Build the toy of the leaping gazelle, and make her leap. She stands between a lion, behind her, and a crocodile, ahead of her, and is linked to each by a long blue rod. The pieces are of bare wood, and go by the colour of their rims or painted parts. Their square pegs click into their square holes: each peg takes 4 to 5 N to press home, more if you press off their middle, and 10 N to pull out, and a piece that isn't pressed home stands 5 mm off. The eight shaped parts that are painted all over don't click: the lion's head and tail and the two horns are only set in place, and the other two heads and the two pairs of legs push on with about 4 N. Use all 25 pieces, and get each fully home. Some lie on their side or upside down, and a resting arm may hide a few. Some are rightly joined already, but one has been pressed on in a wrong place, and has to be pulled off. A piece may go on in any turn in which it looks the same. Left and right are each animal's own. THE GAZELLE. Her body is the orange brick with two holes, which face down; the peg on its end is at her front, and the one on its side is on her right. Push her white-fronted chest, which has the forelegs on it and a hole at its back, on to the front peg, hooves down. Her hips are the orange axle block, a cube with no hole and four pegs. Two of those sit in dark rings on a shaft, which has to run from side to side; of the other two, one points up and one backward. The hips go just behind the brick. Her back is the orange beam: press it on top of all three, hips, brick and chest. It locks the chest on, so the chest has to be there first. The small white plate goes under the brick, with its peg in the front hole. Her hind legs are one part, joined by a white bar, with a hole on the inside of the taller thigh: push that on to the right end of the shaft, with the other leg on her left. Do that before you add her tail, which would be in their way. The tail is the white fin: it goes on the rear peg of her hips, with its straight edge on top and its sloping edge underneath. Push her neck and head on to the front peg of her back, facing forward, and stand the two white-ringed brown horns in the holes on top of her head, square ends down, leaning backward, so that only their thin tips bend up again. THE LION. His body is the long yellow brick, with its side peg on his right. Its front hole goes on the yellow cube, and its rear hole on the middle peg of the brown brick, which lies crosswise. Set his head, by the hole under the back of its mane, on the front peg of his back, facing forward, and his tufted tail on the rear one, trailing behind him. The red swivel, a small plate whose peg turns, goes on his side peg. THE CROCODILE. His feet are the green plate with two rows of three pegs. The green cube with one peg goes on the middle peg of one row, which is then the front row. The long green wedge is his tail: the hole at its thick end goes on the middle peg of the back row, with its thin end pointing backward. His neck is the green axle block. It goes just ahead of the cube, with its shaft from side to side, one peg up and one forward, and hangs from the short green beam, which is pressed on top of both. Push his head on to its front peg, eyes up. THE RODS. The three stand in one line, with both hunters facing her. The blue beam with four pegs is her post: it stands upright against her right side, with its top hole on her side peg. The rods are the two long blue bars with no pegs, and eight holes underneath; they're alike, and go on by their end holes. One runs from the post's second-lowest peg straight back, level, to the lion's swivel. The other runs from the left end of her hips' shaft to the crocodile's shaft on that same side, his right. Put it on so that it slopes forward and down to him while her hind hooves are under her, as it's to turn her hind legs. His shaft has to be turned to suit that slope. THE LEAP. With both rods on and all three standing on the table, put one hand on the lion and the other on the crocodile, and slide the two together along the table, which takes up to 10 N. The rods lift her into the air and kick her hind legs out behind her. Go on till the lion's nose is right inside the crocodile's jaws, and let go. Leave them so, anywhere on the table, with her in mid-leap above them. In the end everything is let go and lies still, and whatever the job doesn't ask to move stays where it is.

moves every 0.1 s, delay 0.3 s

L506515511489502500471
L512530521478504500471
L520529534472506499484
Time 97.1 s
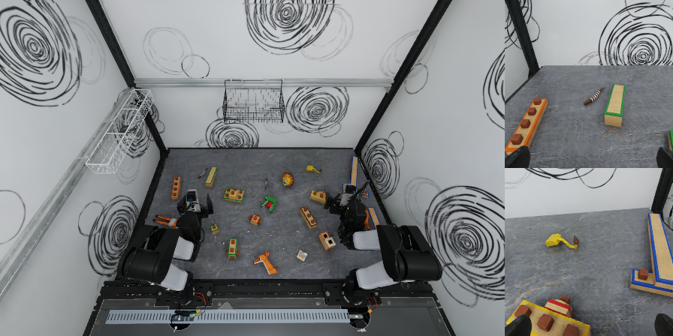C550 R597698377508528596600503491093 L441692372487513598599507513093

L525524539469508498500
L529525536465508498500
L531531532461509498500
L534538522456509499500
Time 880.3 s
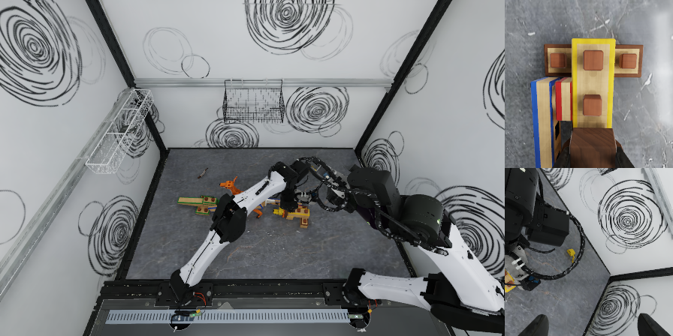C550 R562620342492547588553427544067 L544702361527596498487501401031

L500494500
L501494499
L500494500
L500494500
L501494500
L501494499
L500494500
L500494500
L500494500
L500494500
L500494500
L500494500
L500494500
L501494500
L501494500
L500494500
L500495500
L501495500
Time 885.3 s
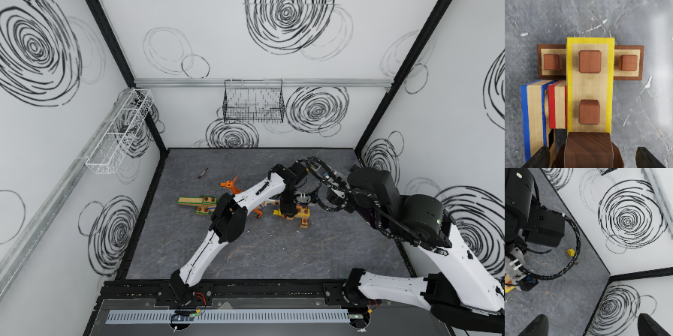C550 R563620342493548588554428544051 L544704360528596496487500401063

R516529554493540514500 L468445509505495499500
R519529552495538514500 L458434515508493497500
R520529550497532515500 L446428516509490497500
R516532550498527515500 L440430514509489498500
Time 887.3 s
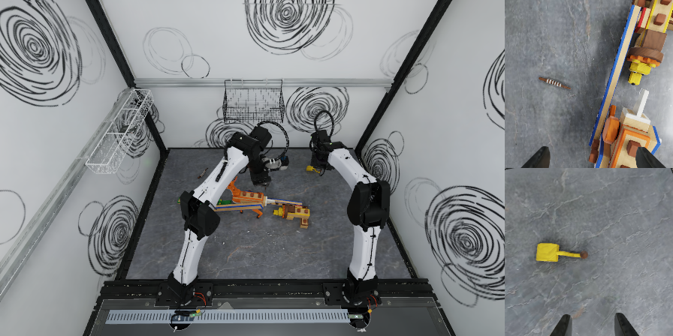C550 R588693415531584545592485464033 L514669377534593517513513402063

R502513511501501503500 L493500502501499503500
R500505507 L496500501
R499503505 L497499500
R499503503 L498499500
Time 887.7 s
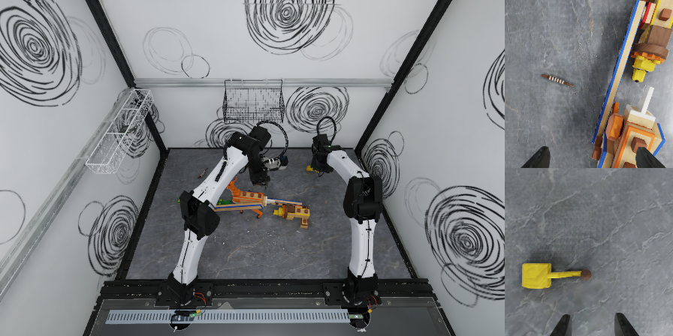C550 R591703419529586543591489460033 L512670378532593518514514402063

R499504502 L499498500
R499504502 L499498500
R499504501 L499498500
R499504501 L499498501
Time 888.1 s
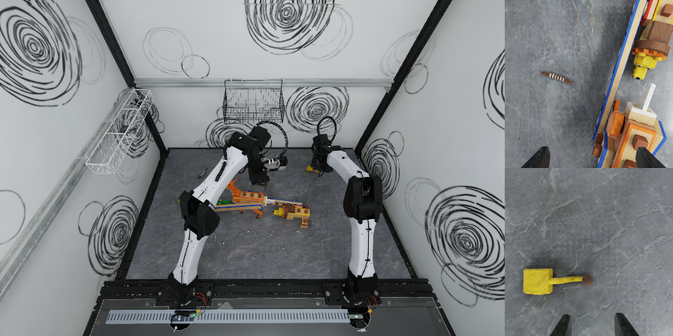C550 R591703420529585544591490460033 L512670377531593518514514402063

R499504501 L499498501
R499504501 L499498501
R499504501 L500498501
R499504501 L500498501
R499504501
R500504501
R500503500
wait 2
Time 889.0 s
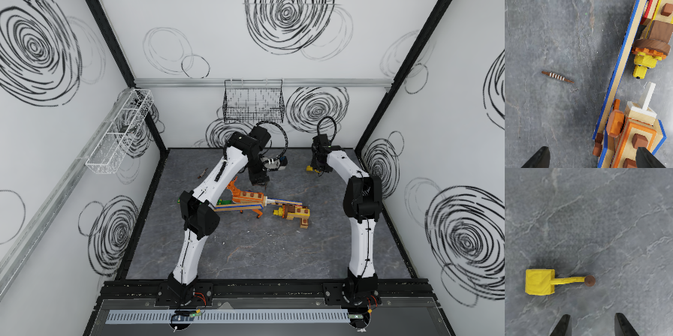C550 R590703420528585544591491460033 L512670377531594518514514402063

hold
hold
hold
hold
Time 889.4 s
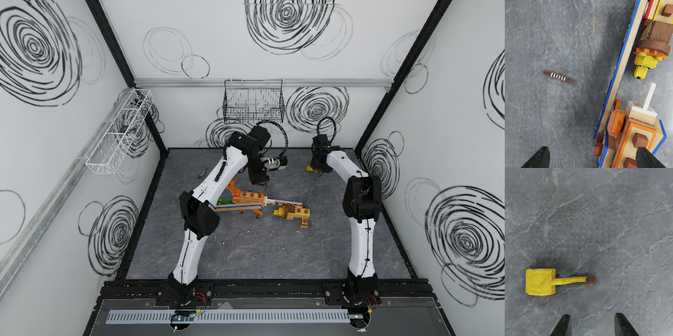C550 R590704420528586544591491460033 L512669378531593519514515402063

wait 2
R502508502499500502500
R504516505500500504500
R505521509500500504500
R505522510501500503500
R502520510
R500515509501498502500
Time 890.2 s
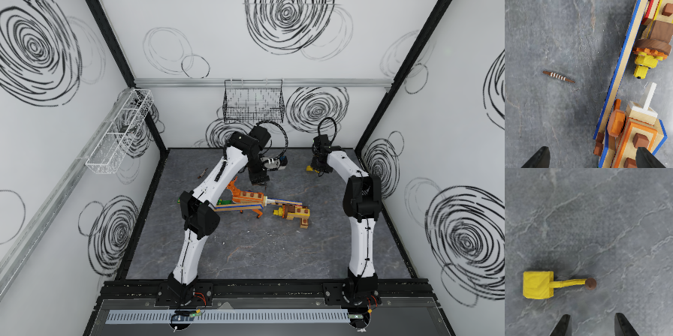C550 R592706422526586543591493459033 L512669378530593518514515402063

R499510508
R500507508
R501506509
R500505509
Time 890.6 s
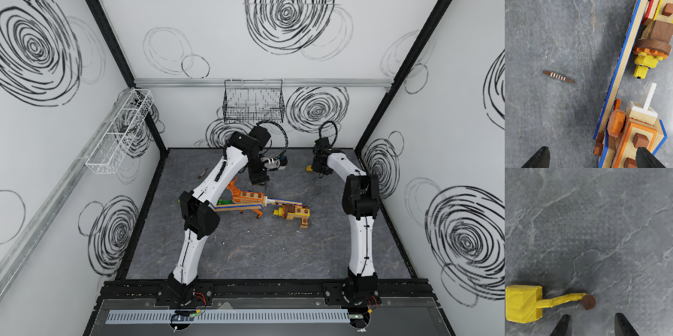C550 R593712423525587542591494459033 L512669378530593518514515402063

R500506509
R500504507
R500502506
R500499505
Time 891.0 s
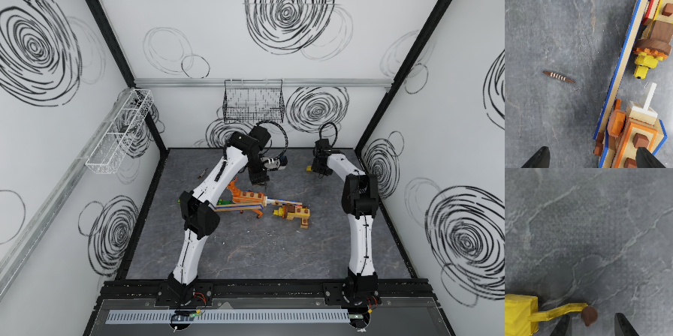C550 R593715425524588542591495458033 L512669378530593518514515402063

R499498504
R499498504
R499499504
R499499503
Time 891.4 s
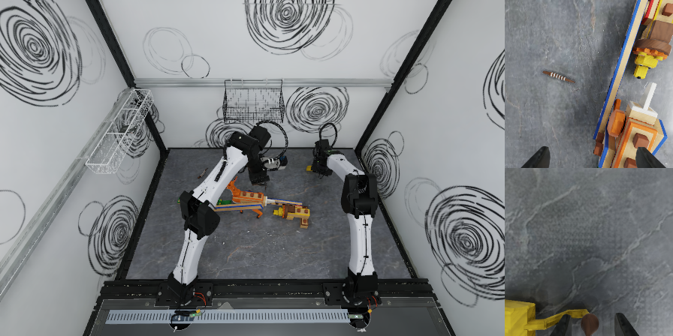C550 R594716425524587543591496459033 L512669378530593518514515402063

R499499503
R499499503
R499499503
R499499503
R499499502
R499500502
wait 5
R500500501501500500467
R500500500500500500467
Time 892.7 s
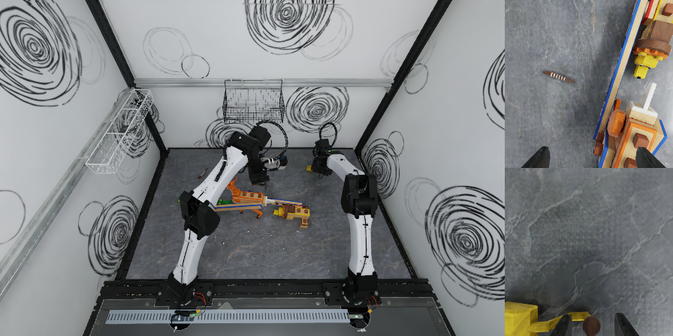C550 R594716426524587543591496459033 L512669378530593518514515402063

R500501499500500500488
R500501499500500500489
R500501499500500500489
R500501498
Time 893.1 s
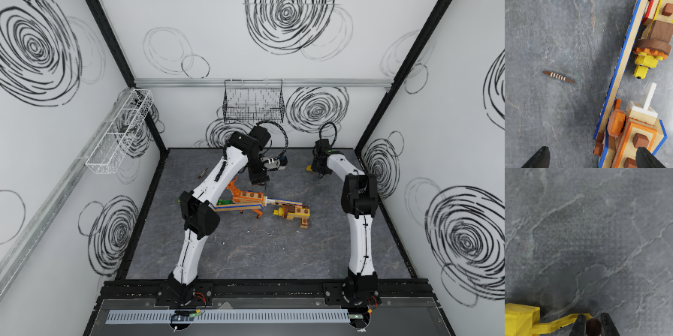C550 R594716426524587544591496460012 L512669378530593518514515402063

R500502498
R500502497
R500502497
R500502497
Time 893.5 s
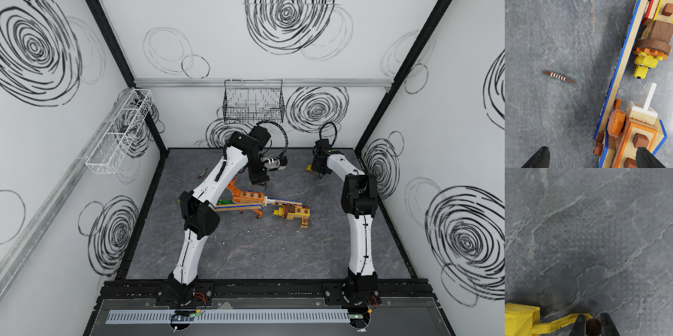C550 R594716427523586545591496460012 L512669378530593518514515402063

R500502497
R500502497
R500502497
R500502497
R500502497
R500502497
R500502497
R500502497
R500502497
R500501497
R500501498
R500501498
R500501498
R500501498
R500501498
R500501498
R500493496498500500490
R501485494
R496472492498499501490
R492460491499498502490
R486447483503496505490
R481434478508495508490
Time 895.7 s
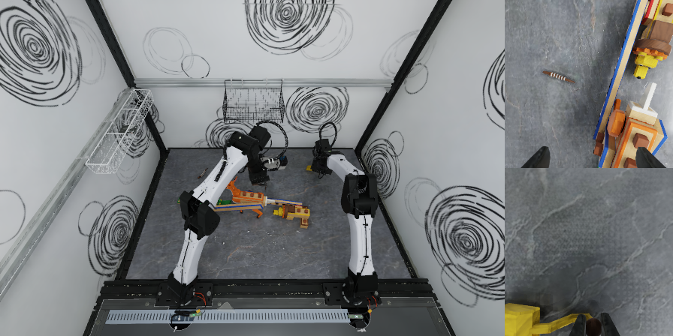C550 R594716426523587543591495460012 L512669378530593518514515402063

R480432470509494509490
R478438470510494509490
R478451471509494509490
R479465468507494508490
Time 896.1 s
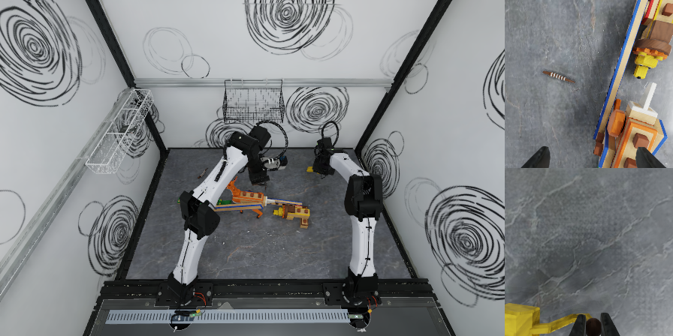C550 R591706418518589543593500462012 L512669378530593518514515402063

R481470466506494508490
R482469465507494508490
R482468465508494509490
R483469465509494509490
